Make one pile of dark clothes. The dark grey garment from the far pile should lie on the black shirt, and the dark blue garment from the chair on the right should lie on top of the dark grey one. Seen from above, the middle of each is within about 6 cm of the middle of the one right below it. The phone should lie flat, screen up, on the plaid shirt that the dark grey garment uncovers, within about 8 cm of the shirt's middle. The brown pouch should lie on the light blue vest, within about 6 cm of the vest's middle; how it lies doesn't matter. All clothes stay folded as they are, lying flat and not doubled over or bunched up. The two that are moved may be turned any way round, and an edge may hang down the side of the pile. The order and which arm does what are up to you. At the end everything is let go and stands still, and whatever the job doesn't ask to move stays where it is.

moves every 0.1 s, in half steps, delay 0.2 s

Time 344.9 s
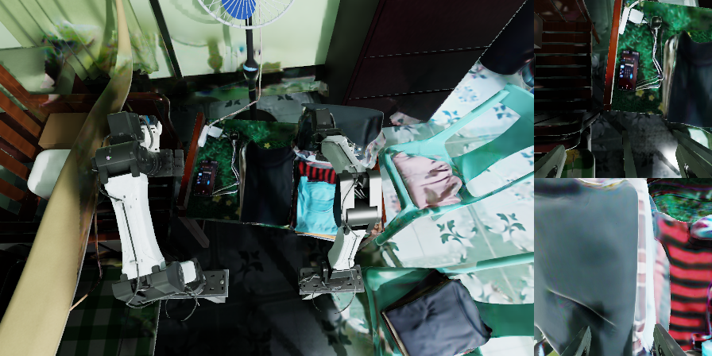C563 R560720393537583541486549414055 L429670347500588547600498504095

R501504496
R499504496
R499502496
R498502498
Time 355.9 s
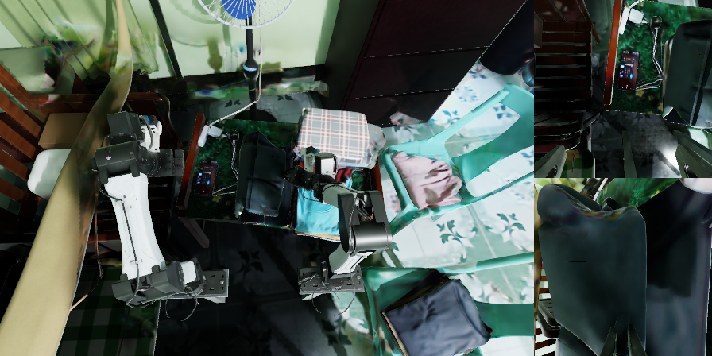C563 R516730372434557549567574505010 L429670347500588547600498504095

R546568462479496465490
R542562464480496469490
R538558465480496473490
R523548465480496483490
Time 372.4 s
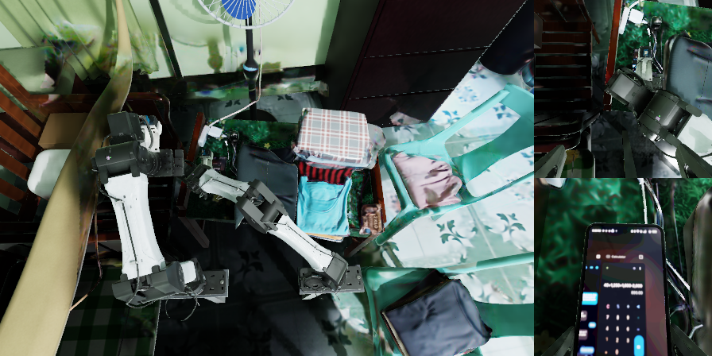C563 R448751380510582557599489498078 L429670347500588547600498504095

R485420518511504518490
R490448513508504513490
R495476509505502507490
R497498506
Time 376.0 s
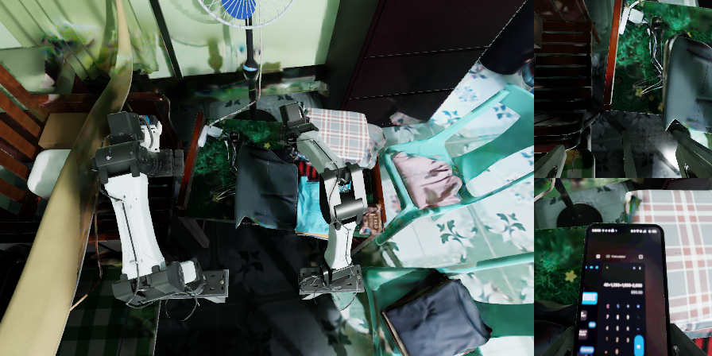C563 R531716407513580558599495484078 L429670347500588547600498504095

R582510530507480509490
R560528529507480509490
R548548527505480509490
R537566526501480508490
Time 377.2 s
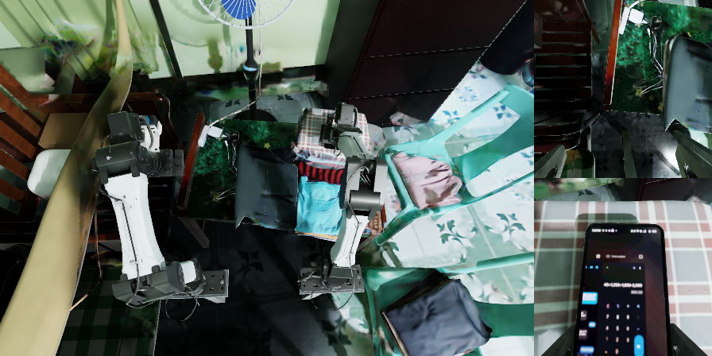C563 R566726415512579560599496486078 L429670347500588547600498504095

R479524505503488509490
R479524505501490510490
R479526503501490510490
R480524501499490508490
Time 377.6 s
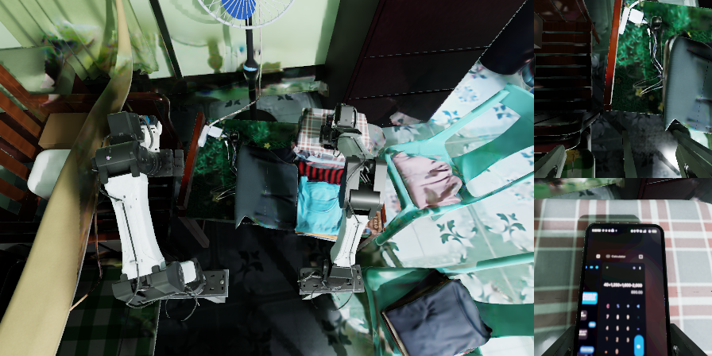C563 R566727415512579560599496487078 L429670347500588547600498504095

R486516500499492506490
R490506501499496504490
R494506497
R498504498
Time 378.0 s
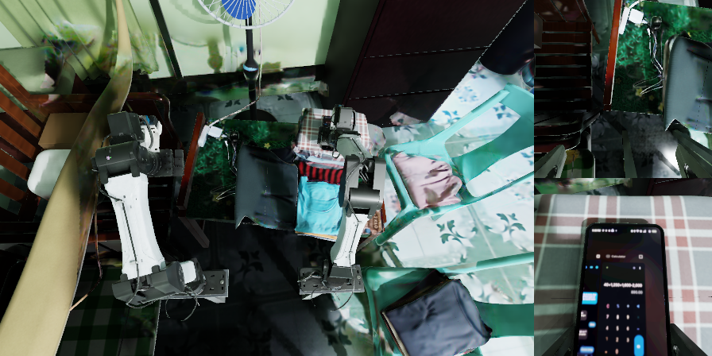C563 R564729416507579561599499490078 L429670347500588547600498504095

R501504496
R501504496
R501504496
R501504496
R503504496
R501504496
R501504496
R500504498
R503504496
R503504496
R501504496
R500504498
R500504498
R500504498
R500502498500500500515
R500502498500500500515
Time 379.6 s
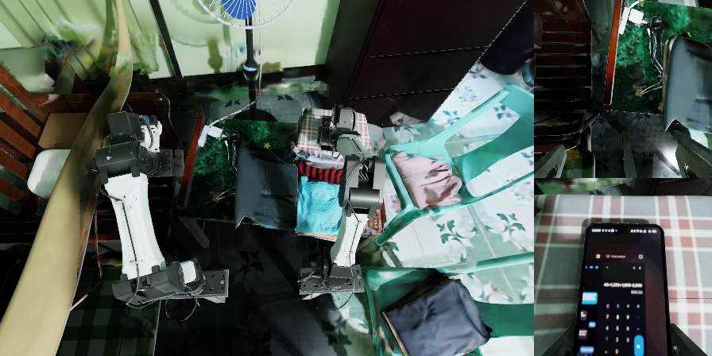C563 R564730416506579561600500491078 L429670347500588547600498504095

R500502498500500500514
hold
hold
hold
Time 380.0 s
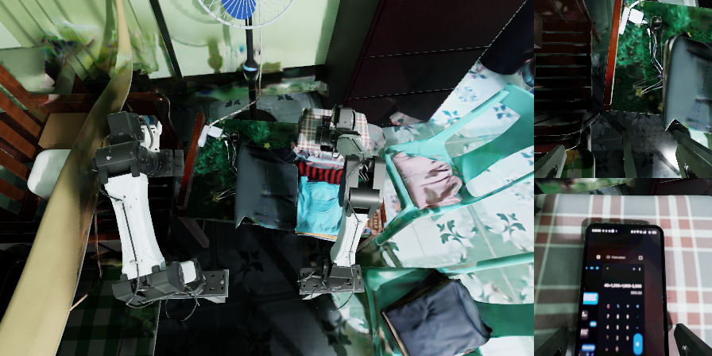C563 R564730416506579561600500491091 L429670347500588547600498504095

R499478496
R499456494
R506428473496500501500
R515400456492500501500
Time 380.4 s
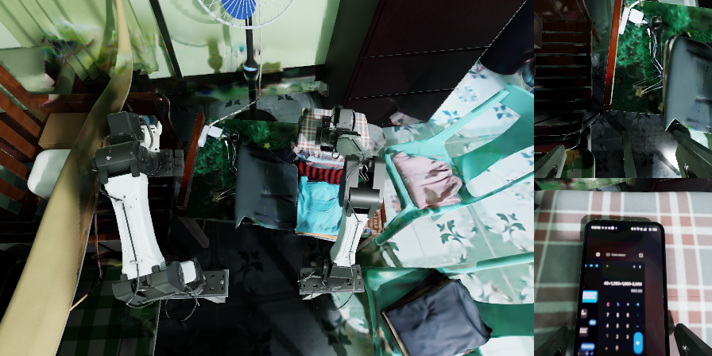C563 R564730415506579560600500491091 L429670347500588547600498504095

R532404418482500501500
R551420388473500502500
R564452358461500504500
R562484339451500505500
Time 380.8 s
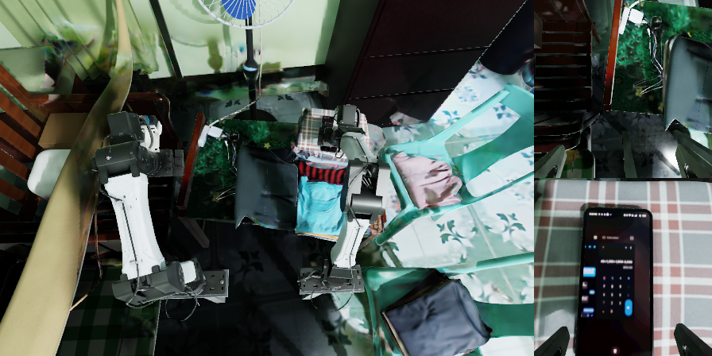C563 R566724408506584554599500490091 L429670347500588547600498504095

R552508328448496506496
R545516323448494508500
R542520326458494508486
R545518335469492505488
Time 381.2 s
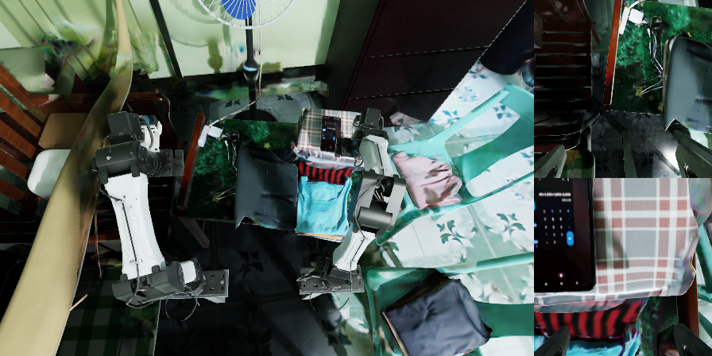C563 R579722387506593536599499486089 L429670347500588547600498504095

R542526342481492505475
R542532355490490502481
R537540376498488502476
R535546398504488501486
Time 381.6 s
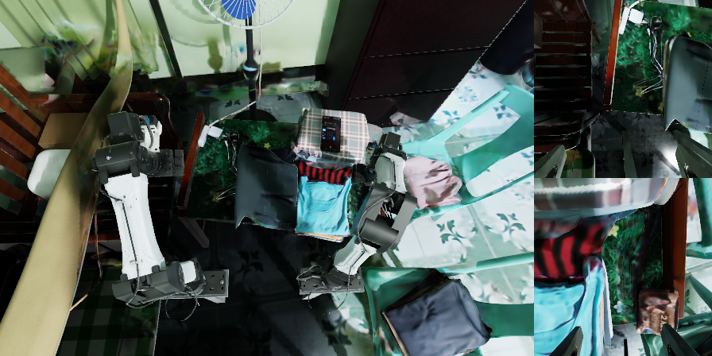C563 R588728360503598518599500483064 L429670347500588547600498504095

R525556441508486499490
R516566474510486498500
R507562505513486496500
R502562516510488498500
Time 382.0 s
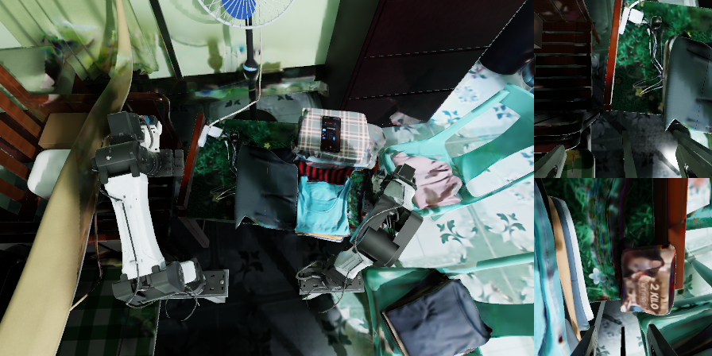C563 R593739341502599514598501483044 L429670347500588547600498504095

R502540516508492499500
R502516516508494499500
R502498514508496499500
R497494508506496501500
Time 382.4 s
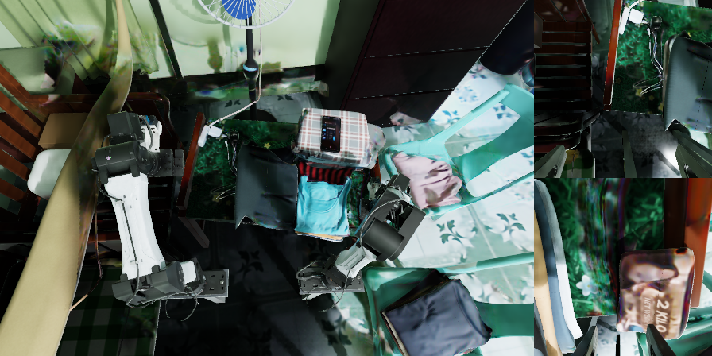C563 R594749341502599516599500486043 L429670347500588547600498504095

R494496501
R490496499501496504500
R492496499
R492496499
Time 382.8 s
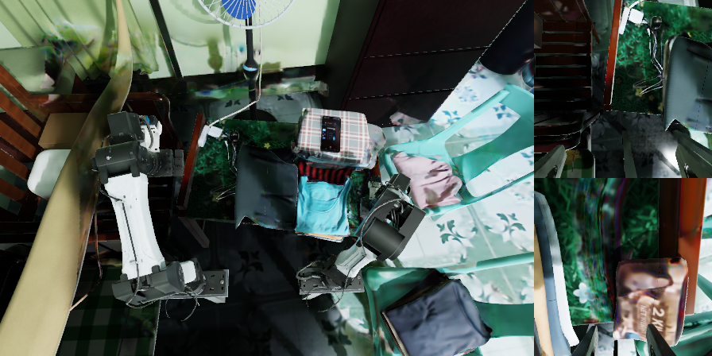C563 R595749343504598519599499487043 L429670347500588547600498504095

R494496497
R498496498
R500496498
R498496498
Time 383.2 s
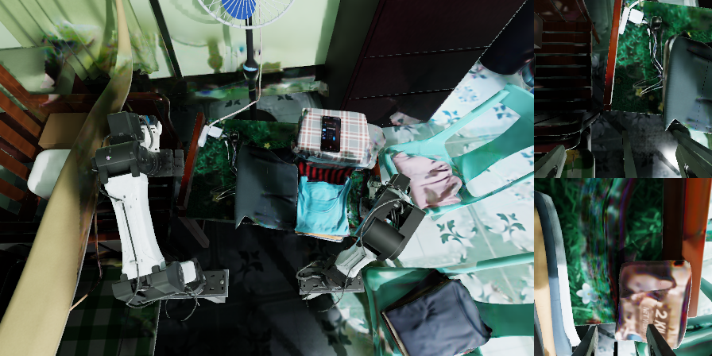C563 R594749343502598520599500488043 L429670347500588547600498504095

hold
hold
hold
hold
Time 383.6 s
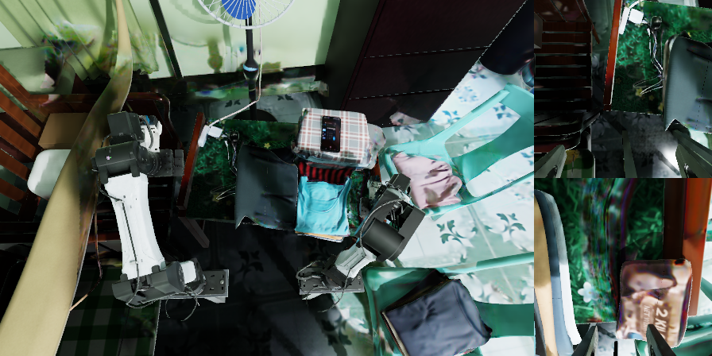C563 R594748343502598520599500489043 L429670347500588547600498504095

hold
R505516495
R508530489
R510546485
R514556486500498500500
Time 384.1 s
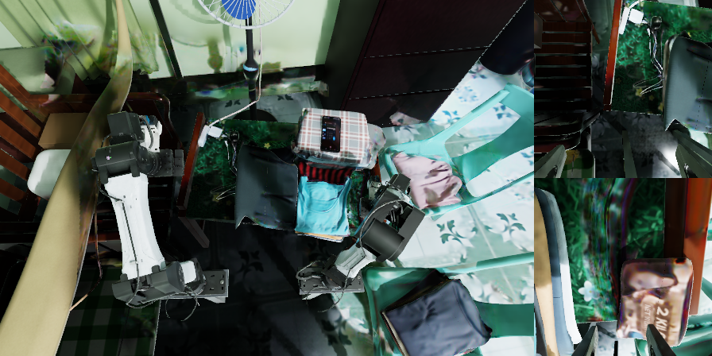C563 R593749342502598520599500489043 L429670347500588547600498504095

R513556494
R512552502
R511544510
R508542511
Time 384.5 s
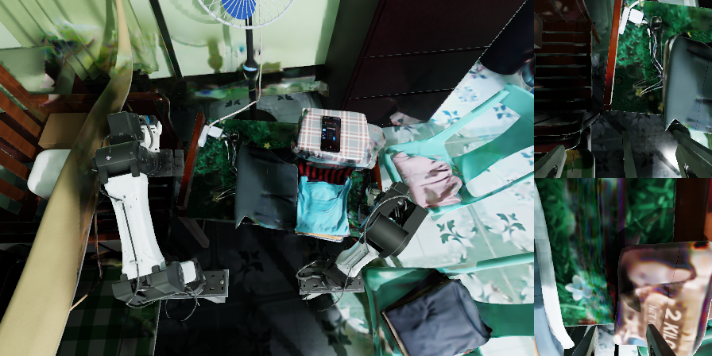C563 R594756338501598518599502488043 L429670347500588547600498504095

R507532509
R507522507
R505516505502500500460
R503514505500500500460
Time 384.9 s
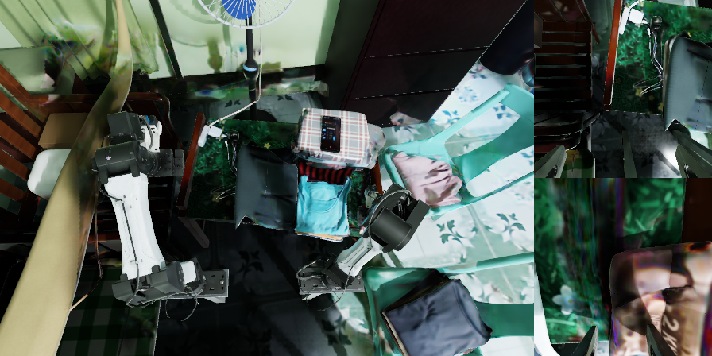C563 R594760339501598519599501489043 L429670347500588547600498504095

R502514500500500500477
R504514499498500500490
R504512499498500500490
R504508499498500500490
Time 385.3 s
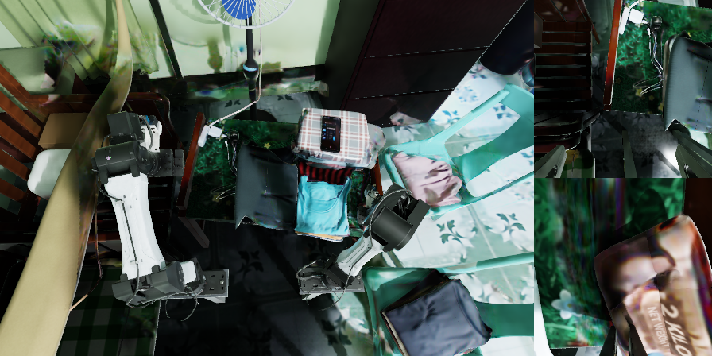C563 R595761340501598520599501489011 L429670347500588547600498504095

R504504499
R504502499
R504502499
R504502499
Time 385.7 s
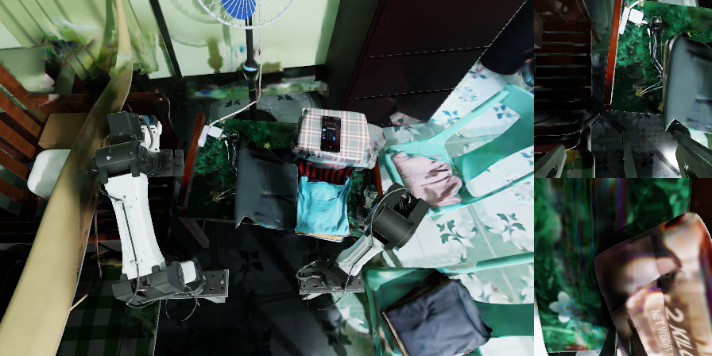C563 R594762340501598520599502490011 L429670347500588547600498504095

R504500499
R504500499
R504500499
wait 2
R502486500
R502470500
R504436501
R504402503
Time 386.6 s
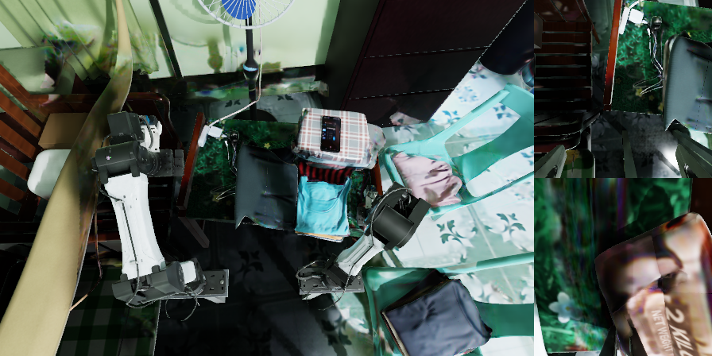C563 R594762340500598520599502490011 L429670347500588547600498504095

R501370504
R495356503
R474356498
R452362495497500506490
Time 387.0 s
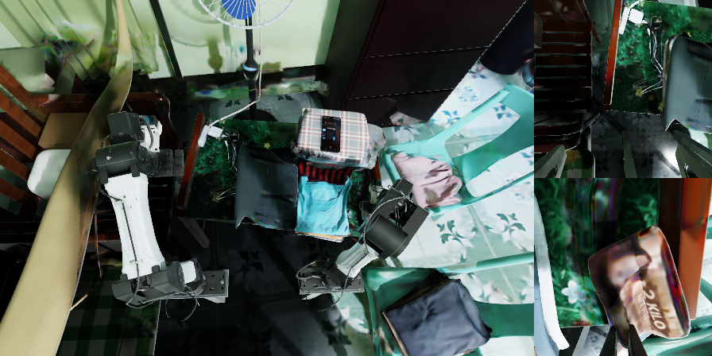C563 R597750341503598520599499489011 L429670347500588547600498504095

R411370497495500507490
R380376504495500507490
R355408513497502508490
R350438514497508508490
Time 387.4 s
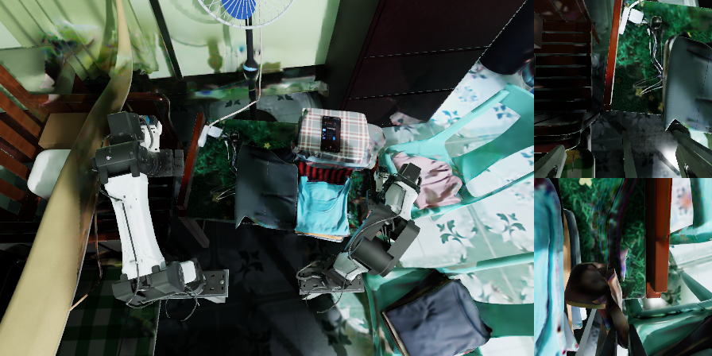C563 R592730344505598521600497491011 L429670347500588547600498504095

R360478514497512506490
R376500516497516504490
R403516514502518502490
R424530509502518502490
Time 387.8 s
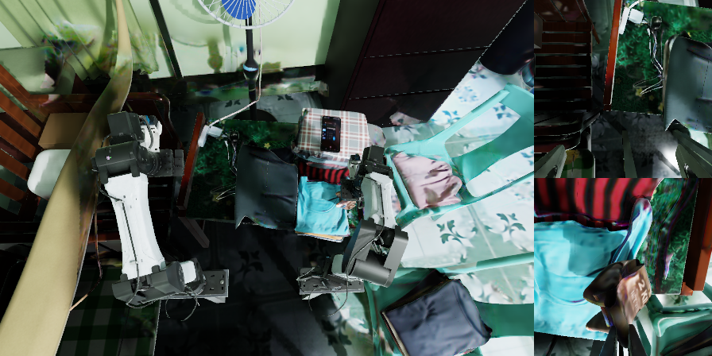C563 R569722348501598519600499497011 L429670347500588547600498504095

R443544506502516502490
R450550509504514501490
R458546510506510501490
R463548503504508501490
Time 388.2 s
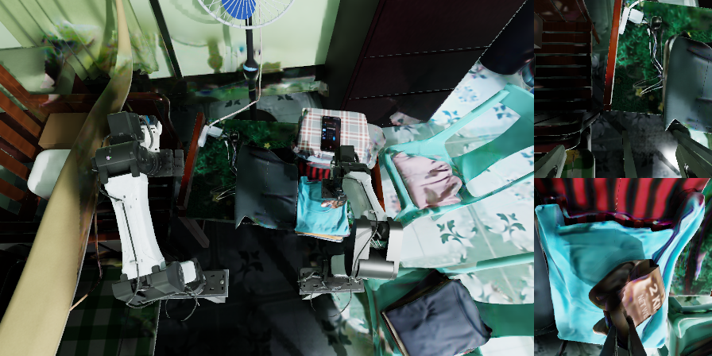C563 R556728350502598517600499493011 L429670347500588547600498504095

R479536491498508502490
R490522484496506501490
R499512482496506499490
R498504486
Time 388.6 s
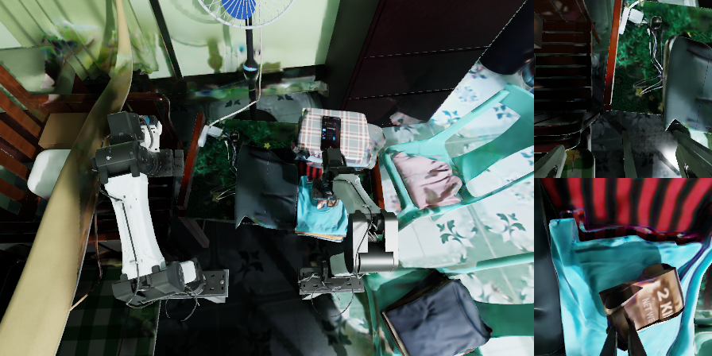C563 R551734353502598521600500492011 L429670347500588547600498504095

R498498490
R497496491
R497496493
R499494496
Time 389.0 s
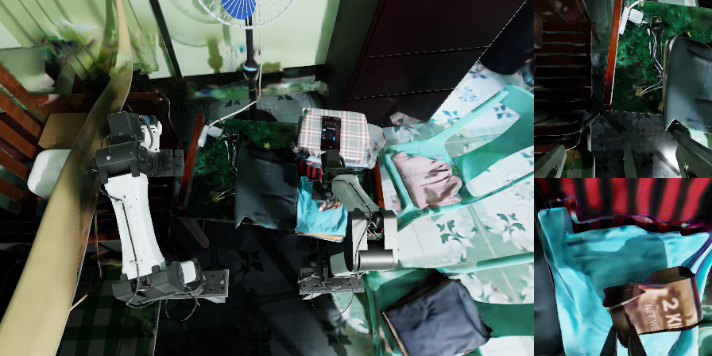C563 R551735351502598519599500490011 L429670347500588547600498504095

R498492498
R498492500
R498496500
hold
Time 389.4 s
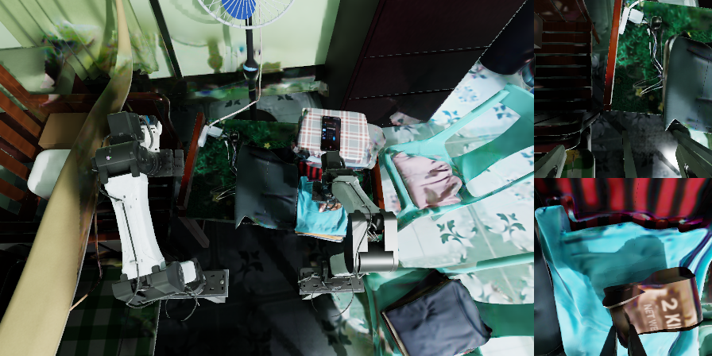C563 R551735351503598519599500489011 L429670347500588547600498504095

hold
hold
hold
hold
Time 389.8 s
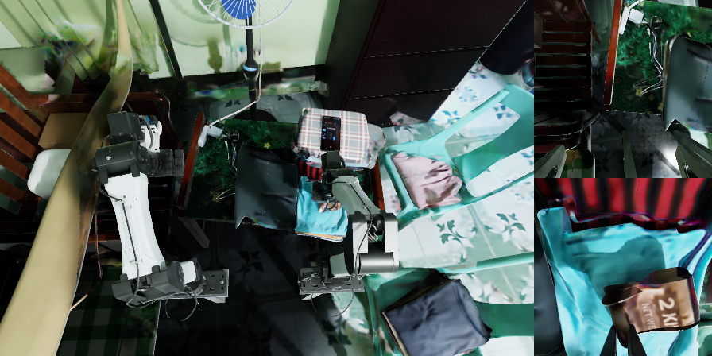C563 R551735351503598520599500489011 L429670347500588547600498504095

hold
R498498500500500500514
R498496500500500500505
R498486498500500500510
R500474498
R507450493500502500508
R511426492500504500505
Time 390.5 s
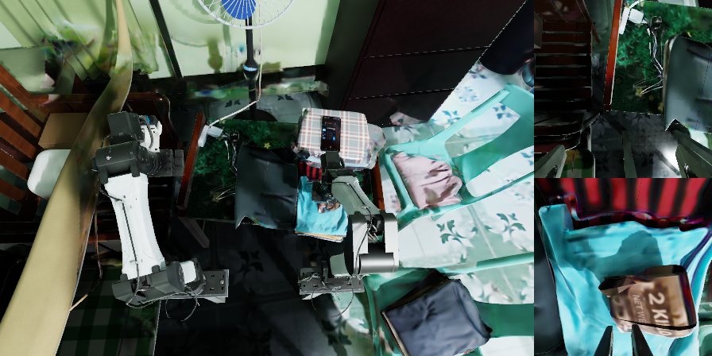C563 R550734350503598519599499489019 L429670347500588547600498504095

R552430488497514495512
R593446475491526493510
R635468461482536487516
R651476452476538484511
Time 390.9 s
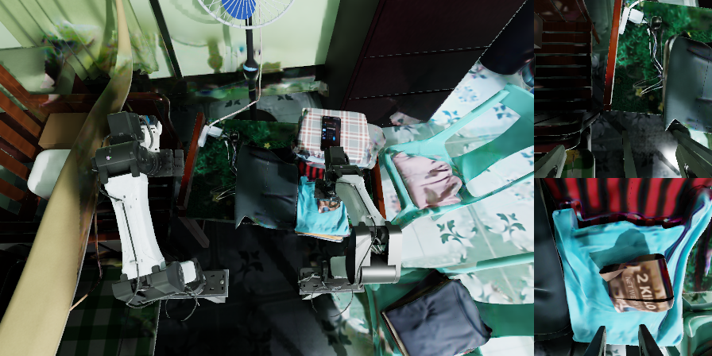C563 R554725349504598519599499485032 L429670347500588547600498504095

R650480443476536484516
R649490435476536484511
R638506413474534484514
R630514402474534484509
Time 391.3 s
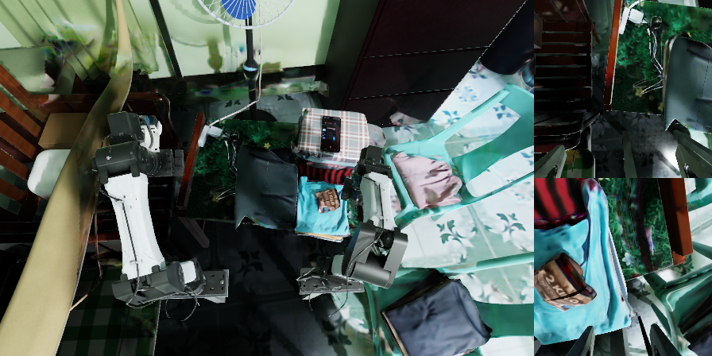C563 R578721342514599509592491461052 L429670347500588547600498504095

R615524390476530484512
R605536376474530486508
R598546371475528488511
R599542375478528485507
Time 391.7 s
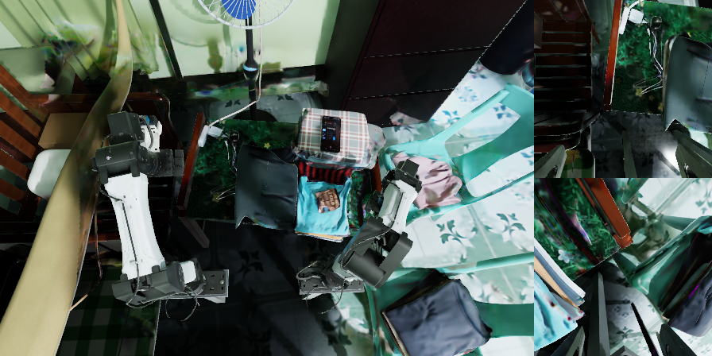C563 R598723326521598495579480442068 L429670347500588547600498504095

R603540378480526483510
R605542378480526485507
R607542378480526485511
R607544376480526485507
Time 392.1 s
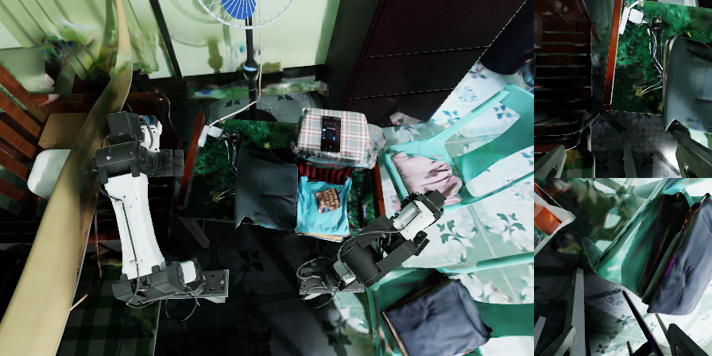C563 R612729304523595480565469430081 L429670347500588547600498504095

R595554389480524485508
R585562401482520485500
R566572425486514486500
R554580439488512488500
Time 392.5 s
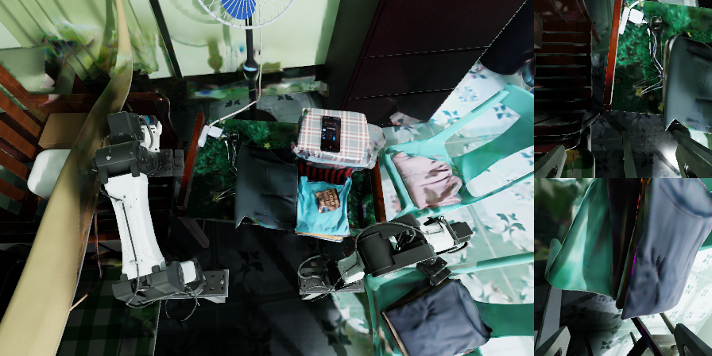C563 R625737284522592467550460423092 L429670347500588547600498504095

R543586454490510488500
R538590459492510489500
R532582464494508489500
R529570468494508489500
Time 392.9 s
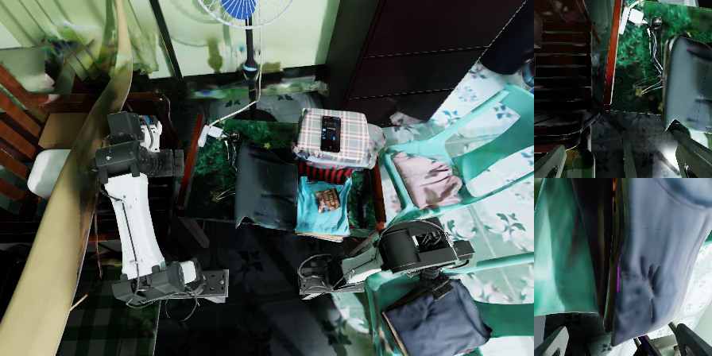C563 R631750276522589461543455422093 L429670347500588547600498504095

R526542478496504489500
R520522485495502491500
R514508490497502493500
R508508489
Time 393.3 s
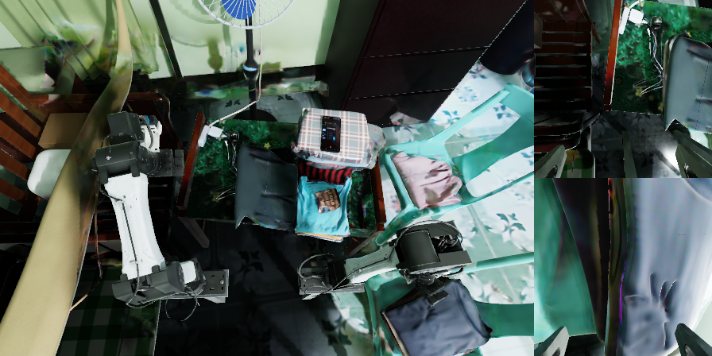C563 R633759273523588459539453421093 L429670347500588547600498504095

R501510490
R499510490
R498510490
R497508491
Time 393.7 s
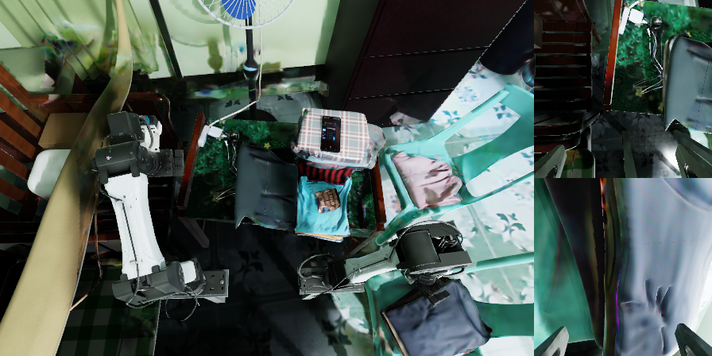C563 R635759272525587458538451421093 L429670347500588547600498504095

R497504495
hold
hold
hold
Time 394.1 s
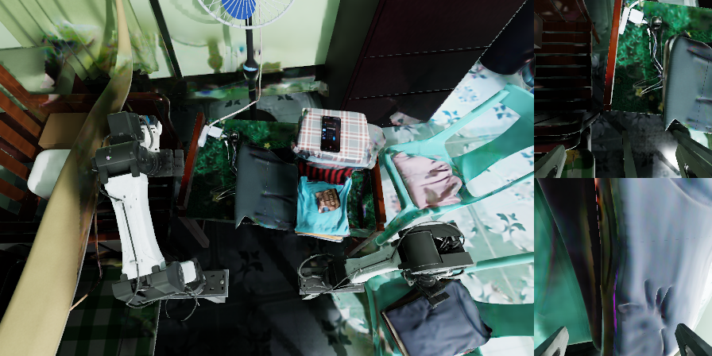C563 R635760271525587457537451421093 L429670347500588547600498504095

R503516496
R507532491
R512550488
R516554484
R522548489
R529540492501498492500
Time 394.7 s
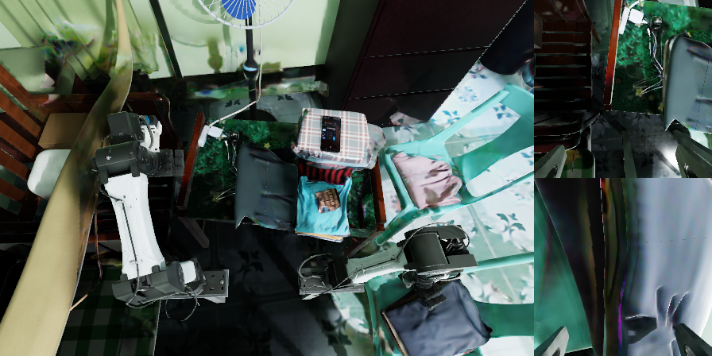C563 R634766269522587456538451422093 L429670347500588547600498504095

R519534505505498495500
R510532518507498497500
R495530534508496499500
R487530547506496501500
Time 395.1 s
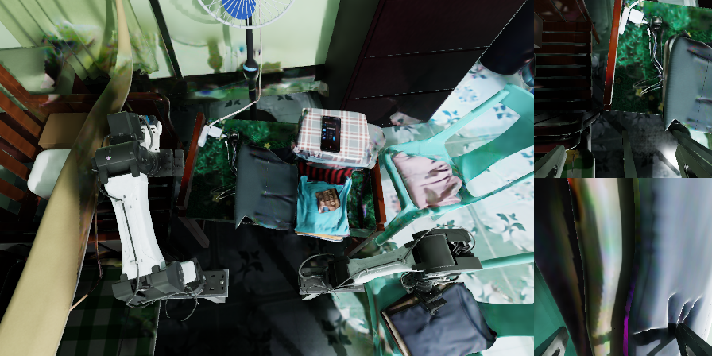C563 R637769266526583450535444425094 L429670347500588547600498504095

R477530557502496500500
R470530568500496498500
R464526567494498497500
R463522557490500497500
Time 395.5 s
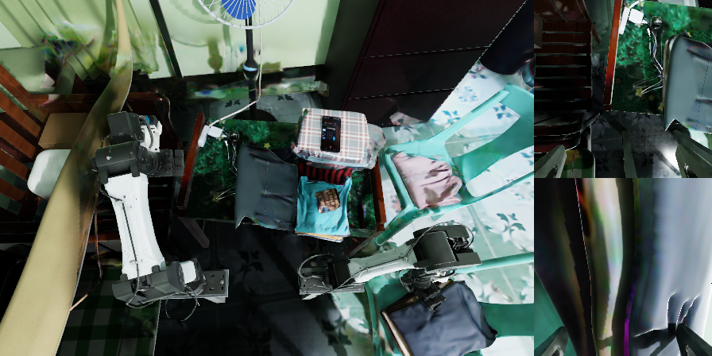C563 R638770268530578446533438429094 L429670347500588547600498504095

R469508534481504493480
R476496513473506488480
R480488499475506490472
R485482490479504493483
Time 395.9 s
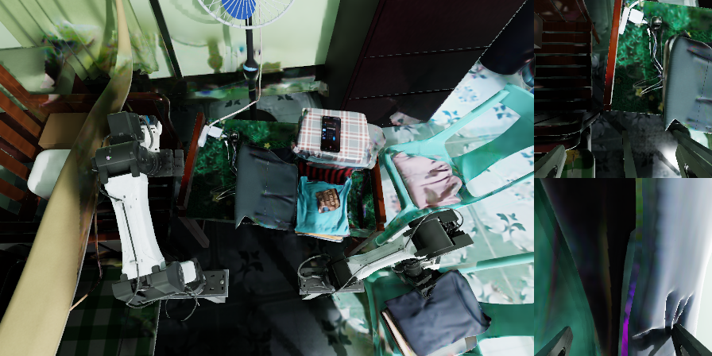C563 R636770276536571439531429437081 L429670347500588547600498504095

R492476485483504493476
R494474485485504494484
R500468488487502494479
R501466490491502495488
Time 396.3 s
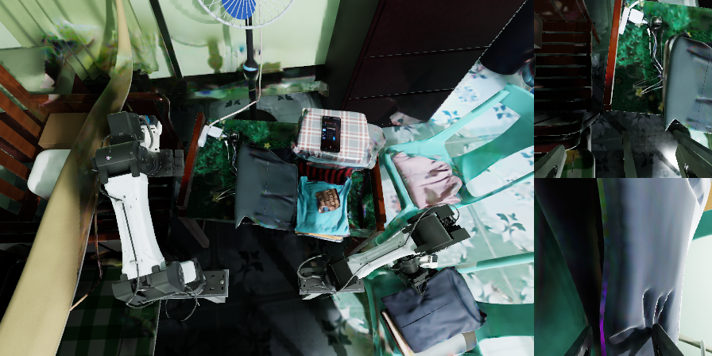C563 R634768275538562431528422444048 L429670347500588547600498504095

R503460490493502495482
R507456493495500495485
R507462495497500495468
R504474499496500497471
